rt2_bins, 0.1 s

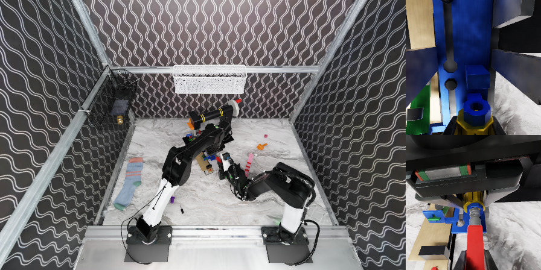R 344 -32 71, 85 41 -35, 42 -91 -4, 16. L 416 4 75, 23 2 -97, 44 -89 9, 30. Camera -125 62 900, 63 0 -78, 0 -100 0

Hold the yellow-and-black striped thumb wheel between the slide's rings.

0 128 128 128 128 128 128 255 128 128 128 128 128 128 255
